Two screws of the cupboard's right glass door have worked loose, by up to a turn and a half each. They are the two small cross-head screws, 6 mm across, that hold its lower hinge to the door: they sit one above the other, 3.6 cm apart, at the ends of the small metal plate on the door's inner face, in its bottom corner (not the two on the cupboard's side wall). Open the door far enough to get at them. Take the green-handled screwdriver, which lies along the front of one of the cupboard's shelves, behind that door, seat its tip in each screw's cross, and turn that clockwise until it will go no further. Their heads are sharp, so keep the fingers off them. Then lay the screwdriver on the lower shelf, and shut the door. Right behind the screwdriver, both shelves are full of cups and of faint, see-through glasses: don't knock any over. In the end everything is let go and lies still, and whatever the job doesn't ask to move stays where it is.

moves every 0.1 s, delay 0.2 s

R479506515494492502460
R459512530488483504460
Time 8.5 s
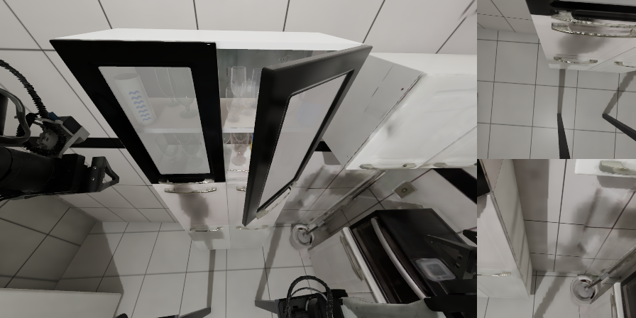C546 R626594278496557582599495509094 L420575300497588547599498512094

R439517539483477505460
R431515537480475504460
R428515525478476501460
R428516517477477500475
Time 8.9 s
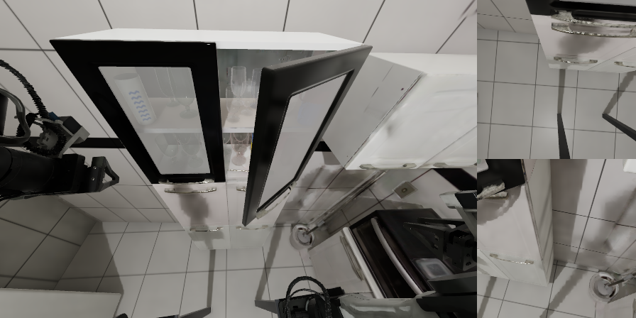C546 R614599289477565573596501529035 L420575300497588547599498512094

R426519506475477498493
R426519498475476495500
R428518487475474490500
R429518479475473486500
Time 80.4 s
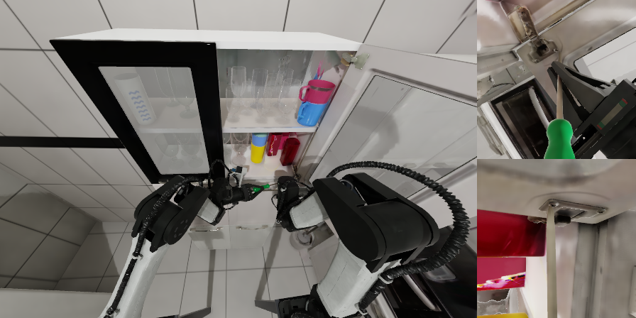C546 R561639349534537587512590457005 L531637337595504531519414452019

R498500503
R498498503
R498497503
R499497502
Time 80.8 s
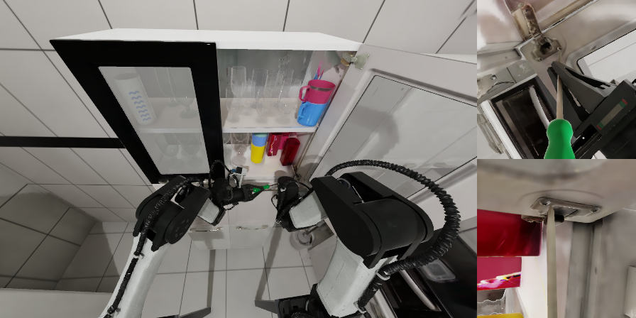C546 R561640349533538586512589456005 L531638337595504531519414453019

R499497502
R499498501
R499498501
hold
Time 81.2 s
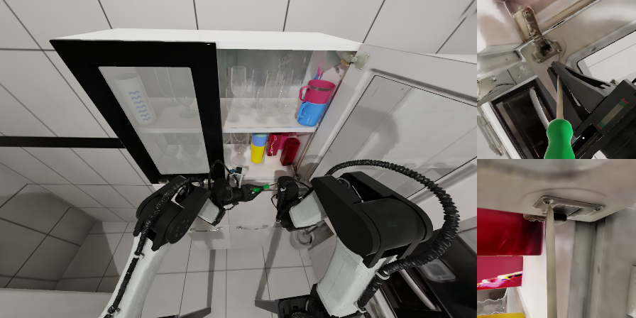C546 R561640350533537587512589457005 L530638337595504532519414453019

hold
R500499500
R501499500 L500500498502500500490
L501500498
R501500500 L502500499
R503500500 L503500499
R504501500 L504500499
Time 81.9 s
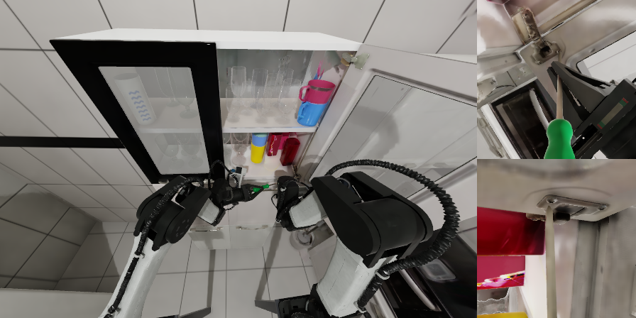C546 R561640350532537587512590458005 L530638337595503532519414452019

R504501500 L503500499
R503500500 L503500499
R503500499 L503500499
R503500499 L503500499
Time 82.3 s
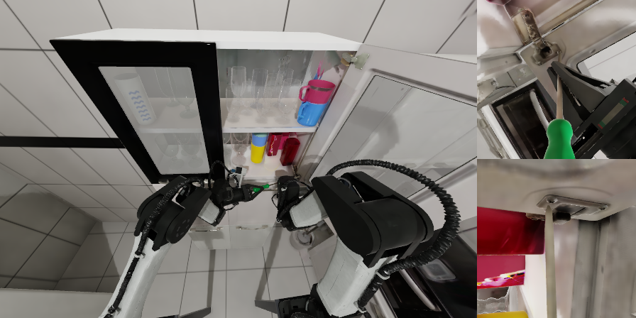C546 R561640350532537587512590458005 L530638338595503532519414452019

R503500499 L503500499
R502500499 L502500499
R502500499 L502500499
R502501499
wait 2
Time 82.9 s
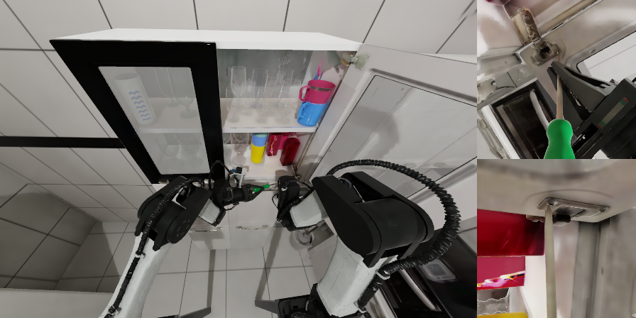C546 R561640350532537587512590458005 L531638338595503532519414452019

hold
hold
R501501499 L501500498
R501501498 L501501497
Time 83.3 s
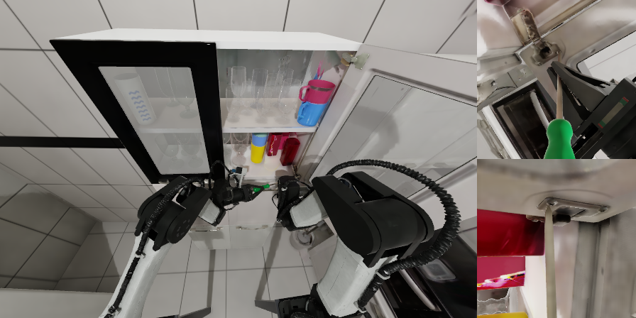C546 R561640350532537587512590458005 L531638338595503532519415451019

R501501498 L501501497
R501501498 L501501497
R501501498 L501501497
R501501498 L501501497
R501501498 L501501497
R501501498 L501501497
R501501498 L501501497
R501501498 L501501497
R501501498 L501501498
R501501498 L501501498
R501501498 L501501498
R501501498 L501501498
R501501498 L500501498
R501501498
R501501498
R501501499
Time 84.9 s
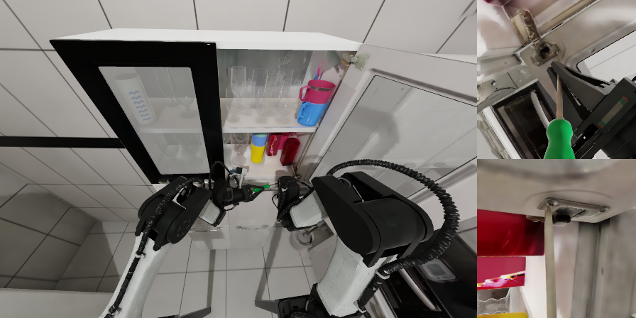C546 R561640350532537587512590458005 L531638337594502533519415451019

hold
R501502499 L500501498
R500502498 L500501497
R501502498 L500501498
R500502499
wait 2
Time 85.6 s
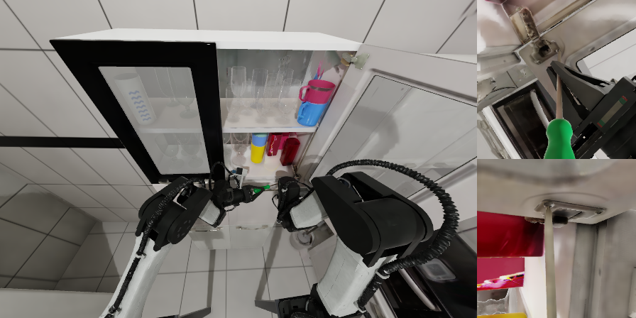C546 R561640350532537587512590458005 L531638337595502533519415451019

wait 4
R500500500 L500500499509501504490
L500500499518501507490
L500500499517501506490
L500500499513501505490
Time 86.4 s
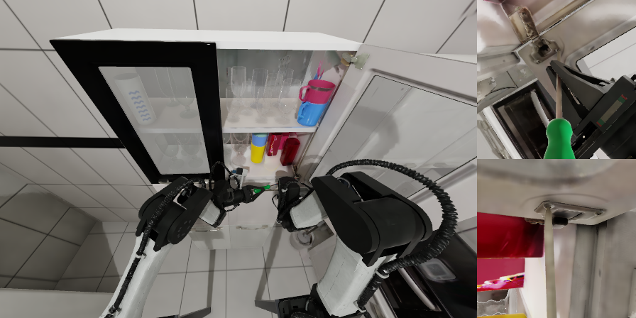C546 R561640350533536587512590458005 L531638337595502532520417448019

L500500499489500497490
L500500499468500490490
L500500499481500494490
L499500500501500501490
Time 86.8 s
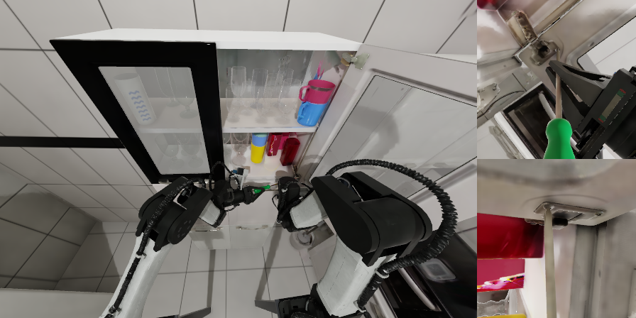C546 R562640350533536587512590458005 L531638336595503532521419445019

L499500500508500503490
L499500500508500503490
L499500500505500502490
L499500500504500502490
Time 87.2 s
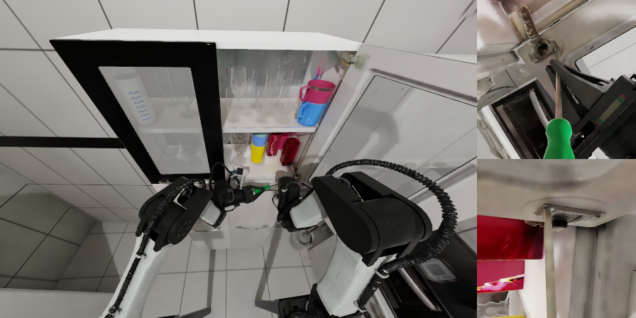C546 R562640350533536587512590458005 L532638336595502532519415450019

L499500500503500502490
L499500500503500502490
hold
hold
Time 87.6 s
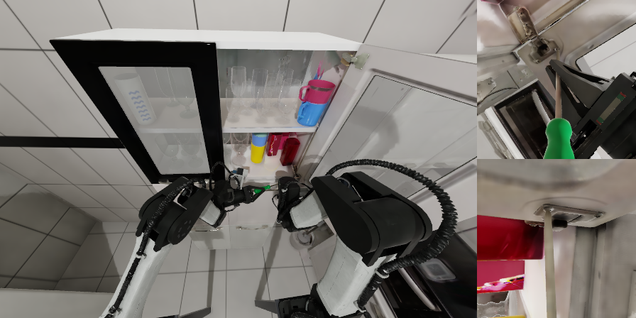C546 R562640350533536587512590458005 L532638336595502532520417448019

hold
hold
R499499501500499500517 L499498503501500501490
R499499502500499500517 L499496505502500501490
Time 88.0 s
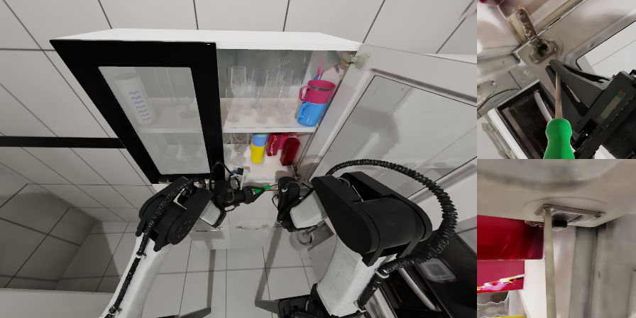C546 R562640350533536587512590458005 L532638336595503532521418446019

R499497503501499500510 L500496505
R497494504 L500496505518501506490
R496493505503499500500 L500496505534501512490
R496493505503499500500 L501495505548501516490
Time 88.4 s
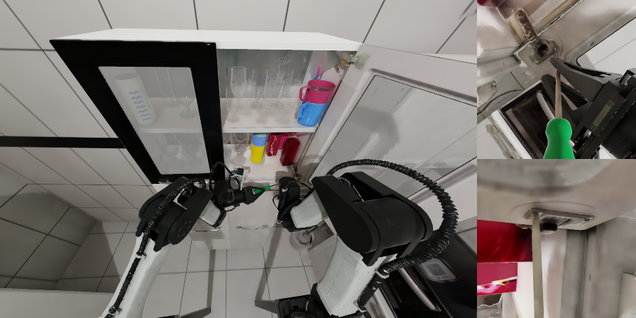C546 R562641349534538586512589455021 L532638336595503532522421442019

R496492505503499500500 L501495506555501518490
R497493504503499500500 L502494506559501519490
R497494503503499500500 L502493506561502520490
R498495502 L503492505562502520490
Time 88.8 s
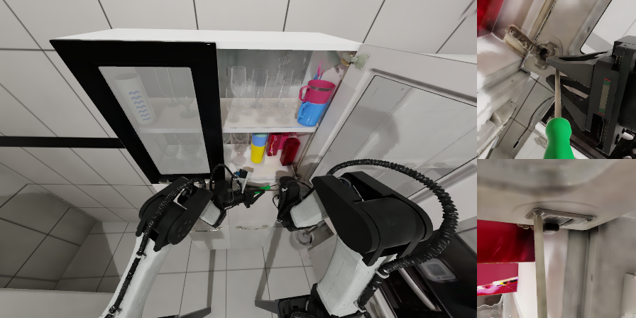C546 R562641349534538586512589456021 L532639336594504533531457415019

R498495502 L503492504563503520490
R499495502 L503492503563503520490
R499496502 L503491503563504520490
R499497501 L504491502563504520490
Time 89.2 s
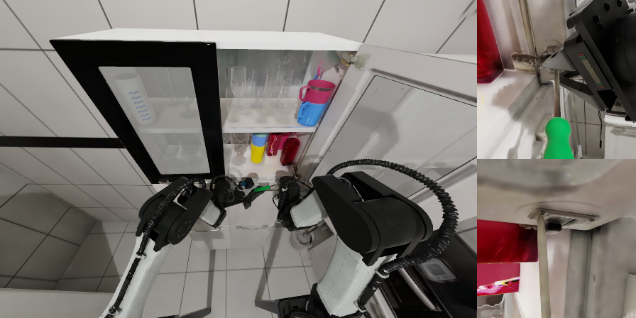C546 R562641350534538586512589456021 L531639337594504534533519407019

L504491501563505520490
L504492500563505520490
L504492500563506521490
L505493499562506521490
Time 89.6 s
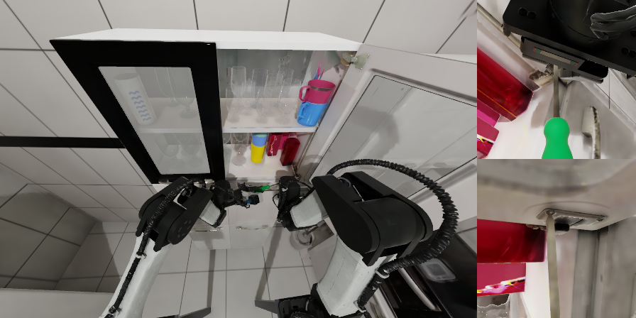C546 R562640350534536587511590458021 L531639338593504536521575437019

L505493498562506521490
L505494498561506521490
L505495498560506521490
L505496498542505515490
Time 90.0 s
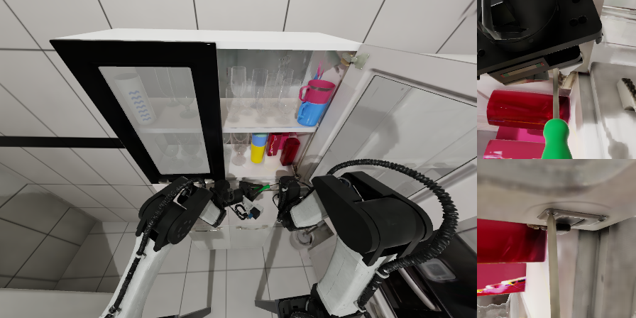C546 R562639350534536587512590458021 L531638338593503536499600493019

L505497499525505509490
L504497500511504504490
L504497500503504502490
L504497500500504501490
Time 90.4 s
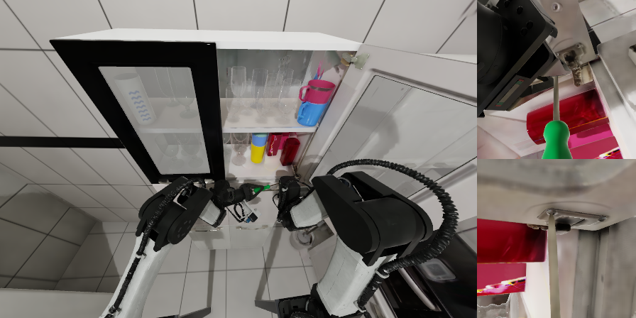C546 R562639350534536587512590458021 L531638337594503535484592535019

L504497501498503500490
L504496501497502500490
L503495503
L502495505
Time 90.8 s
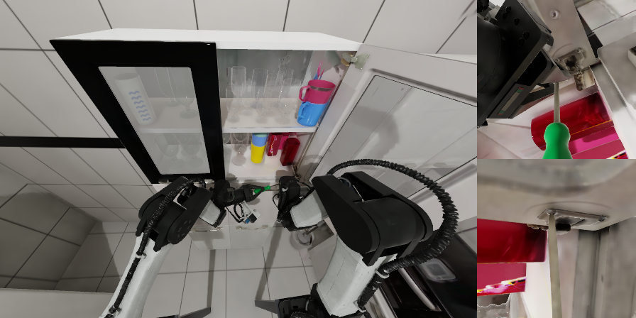C546 R562639350534536587512590458021 L532638336595503532484591538019

L501494506
L500494506
L500494506500497498490
L500494506500497498490
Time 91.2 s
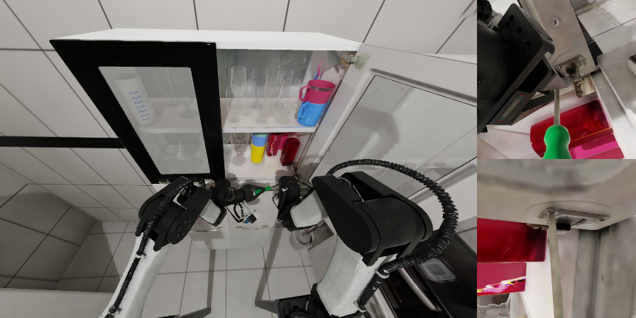C546 R562639350534536587512590458021 L532639336595504529484591538019

L500494506500497498490
L499494506501497499490
R501502499499500500479 L499494505501497499490
R501503499499500500479 L499495505501497499490
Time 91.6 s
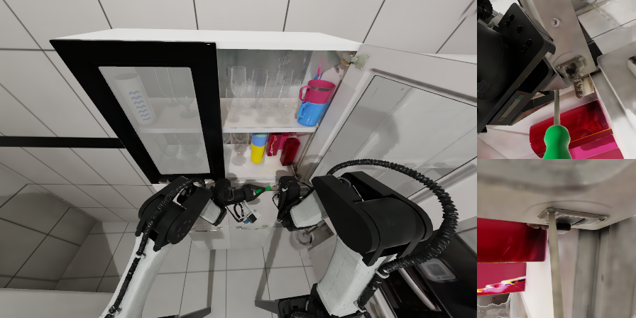C546 R562639350534536587512590458021 L532639336596505529484592537019

R500501500501500501493 L499495505501497499490
L500495505502497499490
R500499501502500503500 L499495505502497499490
R500499501502500503500 L499495505502497499490
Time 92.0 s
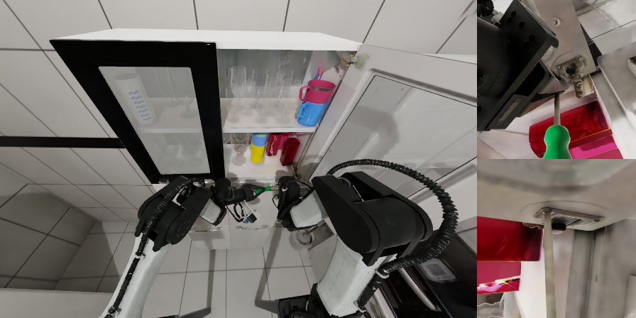C546 R562640350534537586514589456004 L532638336596505529484592536019

R500500501502500503497 L499495505502497499490
R500499501502500503497 L499495505502497499490
R500499501502500503497 L499495505502497499490
R500499501502500503497 L500495505502497499490
R500499500502500502497 L499495505502497499490
R499499500 L499495505502497499490
L499495505502497499490
L499496505502497499490
L499496505502497499490
L500496505502497499490
R501500500500501501497 L499496505501497499535
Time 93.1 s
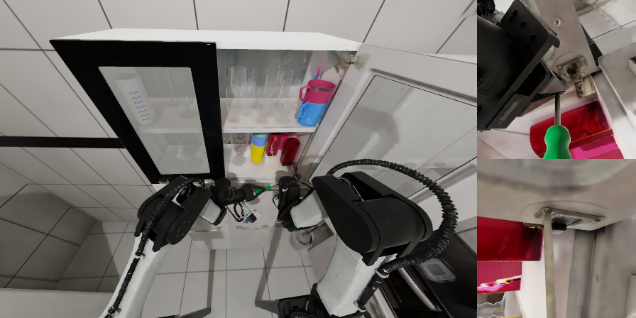C546 R562640350534537587514589457004 L532638336596505529485592536019

R502501500499501499497 L499496505501497499535
R502501500 L499497505501497499526
R502502500497499496497 L493501508500495499500
R502503500496499495497 L491502509478495493500
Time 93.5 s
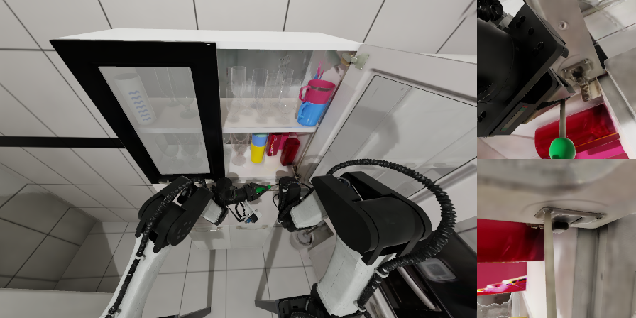C546 R562640350533536587510591459004 L534637335596504527486591538051

R501503499496499495497 L491502508457495486500
R501503499496499494497 L493502505440495481500
R501503499496499495497 L493502505432495478500
R501503500496499495497 L492502505427495477500
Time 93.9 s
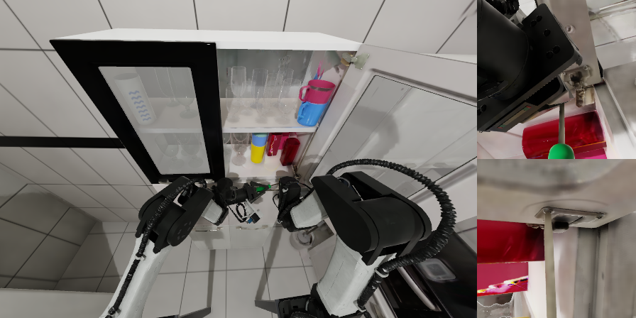C546 R562640350533535587509591460004 L535637335596504527492598516052

R501503500496499496497 L492502505425495476500
R501502500497499497497 L492502505423495476500
L492502505423495476500
L492502505423495476500
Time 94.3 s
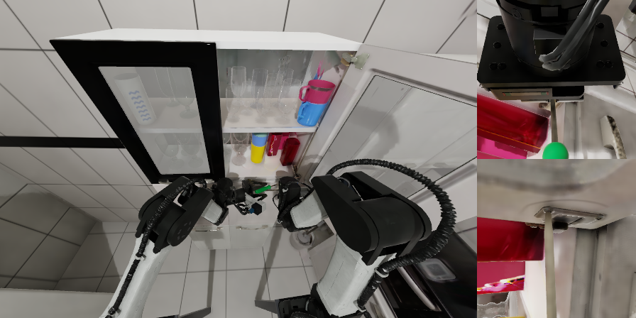C546 R562640350533536587512590458004 L535636335596503527511585449052

L492502505422495476500
L492502505422495476500
L492502505422495476500
L492502505422495476500
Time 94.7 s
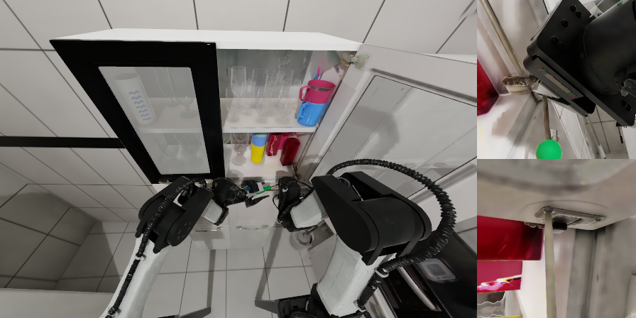C546 R562640350533537587514589457004 L535636335596503527526524406052

L492503505422495476500
L492502505423495476500
L492503505423495476500
L492503505444496483500
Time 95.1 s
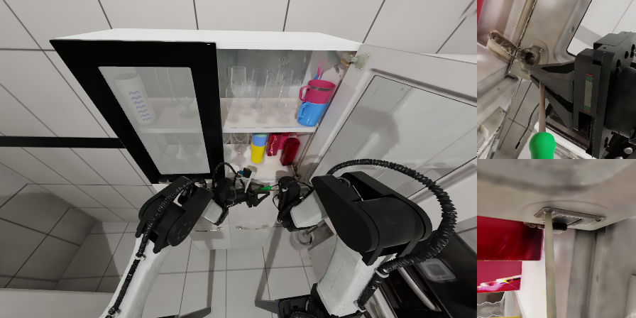C546 R562640350533537587514589457004 L535636335596503527525448418052

L492502505466496489500
L492503504483496495500
L492502505492496497500
L492503505497496499500
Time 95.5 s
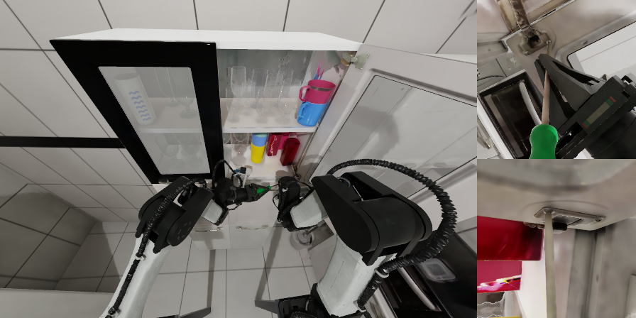C546 R562640350533537587514589457004 L535637335596503527515410458052

L492503505499496500500
L492503504501496500500
L493502503501497500500
L495501501
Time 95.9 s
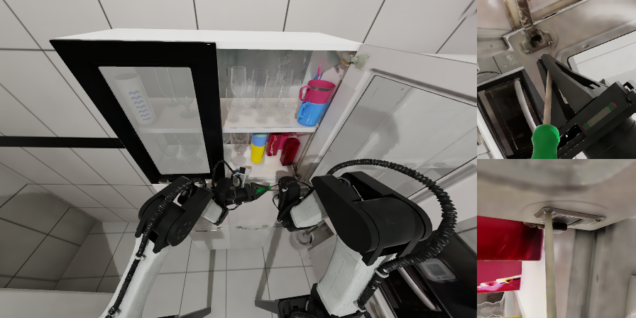C546 R562640350533537587514589457004 L534637336596503528514408464052

L498501500
hold
hold
hold
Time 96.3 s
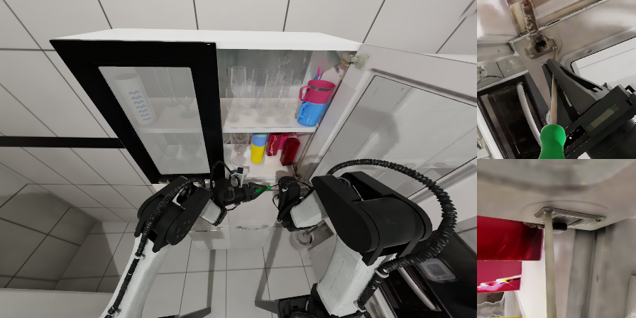C546 R562640350533537587514589457004 L532637336595503530514408463052

L500502499
hold
L502505496
L503508493
L503508493
L502507495
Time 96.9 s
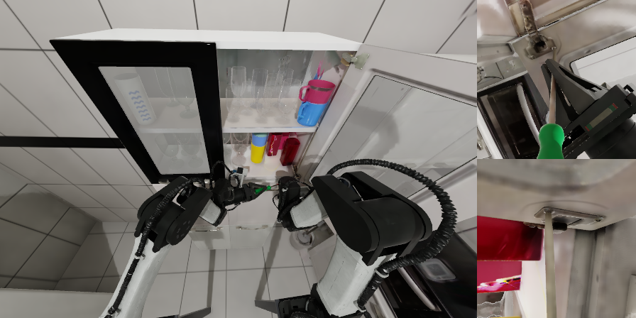C546 R562640350533537587514589457004 L532637336595502531514408463052

L502507497
L502507498
L502507497
L502508497
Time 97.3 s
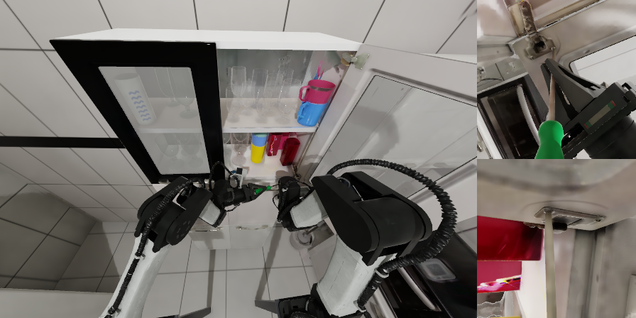C546 R562640350533537587514589457004 L532637336595502531514408462052

L502508497
L502507497
L502508497
L502508497
L502508498
L501506499
L500503500
hold
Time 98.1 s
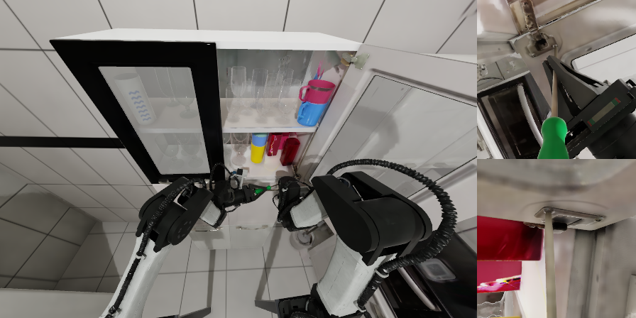C546 R562640350533537587514589457004 L532638335595502531514408463052

hold
hold
L500500500500500500460
L500500499500500500460
L500500499500500500468
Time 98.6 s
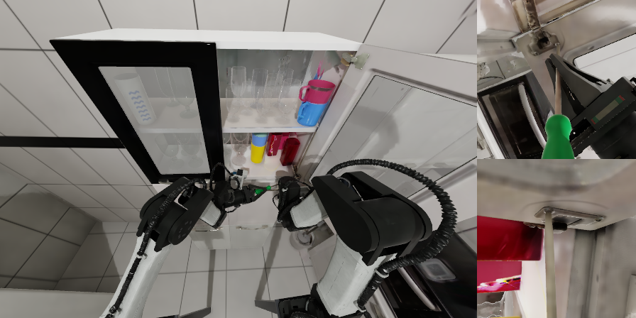C546 R562640350533537587514589457004 L532638335595503531515408463043

L500500499500500500482
L500500499500500500482
L500500499500500500482
R500500501500501500518 L500498501501500501490
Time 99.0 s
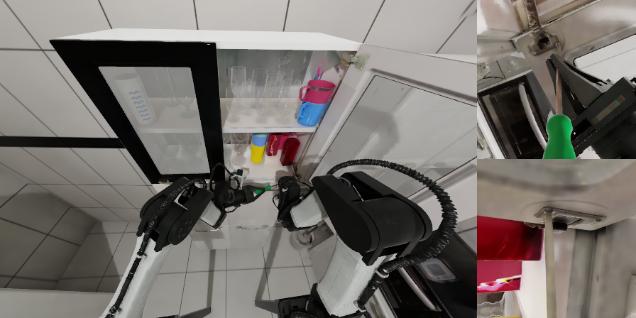C546 R562640350533537587514589457004 L532639335595503531515408463019

R500499502500501500518 L500496504502500501490
R499498502500500500514 L499494506503500501490
L499493507
L500493507519501506490
R500498499 L500493507535501512490
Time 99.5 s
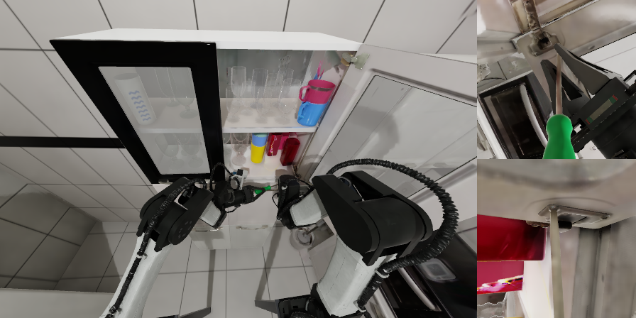C546 R562640351533537587513589456021 L532639335595503531515409461019

R500497499 L501493507548501516490
R500497499 L502492507555502518490
R500497499 L502491507559502519490
R500498499 L501490507561502519490
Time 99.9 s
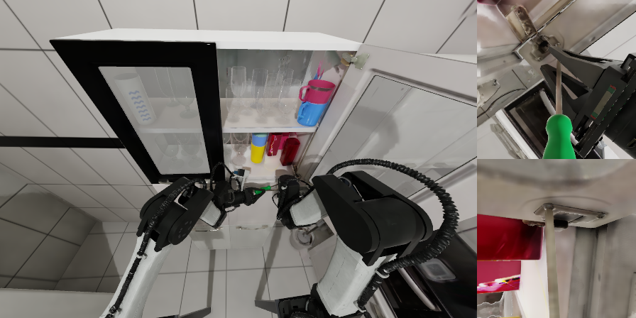C546 R562640351533538586513589456021 L532639336595504532524427436019

L502489506562503519490
L502489505563503519490
L502488504563504519490
L503488503564505520490
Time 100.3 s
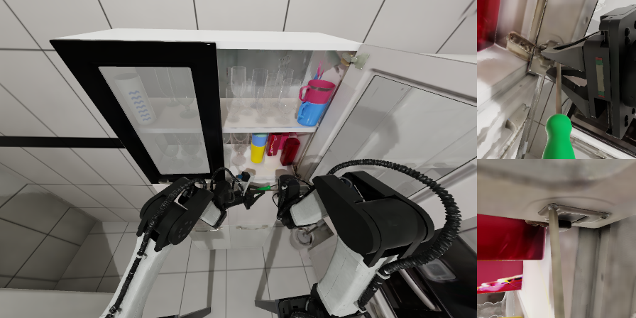C546 R562640351533538587513589456021 L532640336594505534534477409019

L503488502564506520490
R500500500 L500500500500500500490
L500500500500500500490
L500499500496500498490
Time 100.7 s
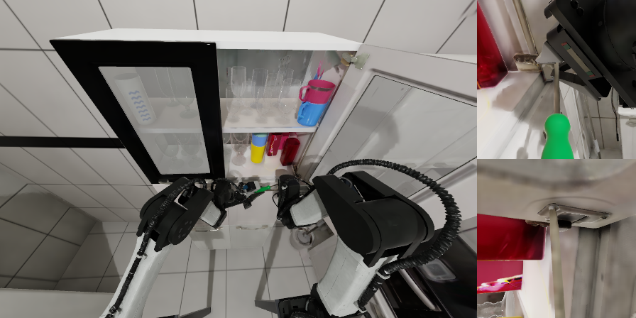C546 R562640351533538587513589456021 L532640337593506535533525409020

hold
hold
hold
R501502499
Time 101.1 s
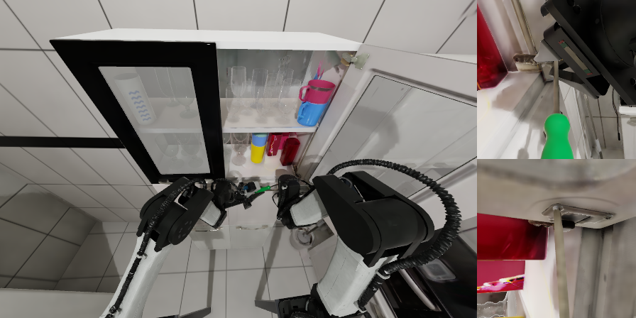C546 R562639351533537587514589457021 L532640337593506535533524409020

R501504498499501500485 L500499500492500497490
R502506496499501500485 L500499500485500494490
R501504497500501501493 L500499500486500495490
R500500500 L499499499490500496490
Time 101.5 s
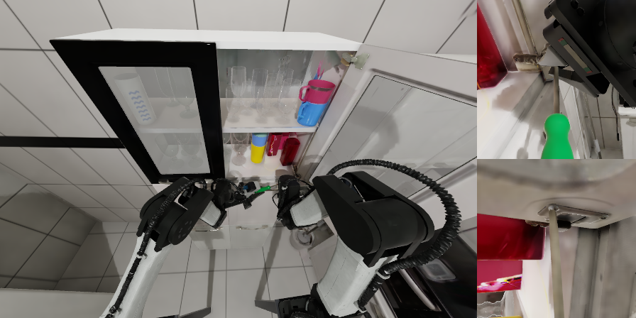C546 R562640350533538586514588456009 L532640337593506535533522408020

R497500499 L496499499493500497490
R495500499 L493499498495500498490
R493500498 L491499498496500498490
R492500498 L490499498496500499490
